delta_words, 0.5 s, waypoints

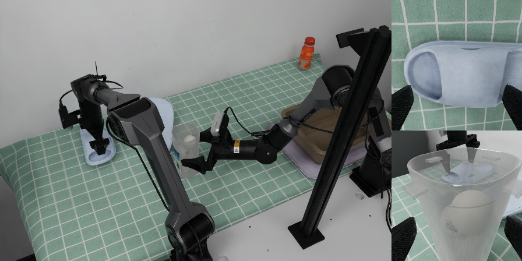R -18 769 727, -94 24 24, 25 1 97, 99. L -315 806 806, -7 99 9, -40 -11 91, 99. Camera 872, 0 69 72, 100 0 0

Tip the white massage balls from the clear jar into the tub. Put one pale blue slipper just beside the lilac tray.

R left 11 down 7 away 4 tipright 1 close 56 L left 6 down 28 away 10 tipaway 1 close 40
